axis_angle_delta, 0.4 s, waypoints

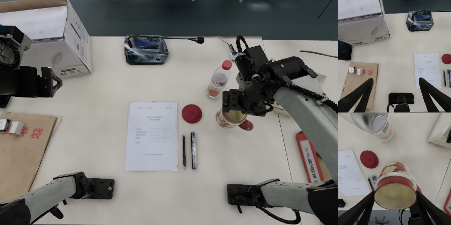R 274 -212 170, 5 2 -100, -7 -100 -2, 81. L 273 352 322, 48 1 -88, 0 -100 -1, 94. Camera 54 2 728, 34 2 -94, 4 -100 0

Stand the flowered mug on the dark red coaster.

right position: 3.4 9.9 3.6; rotation: 0.00 -0.14 0.99 27.8; gripper: 4.0
left position: 0.0 0.0 0.0
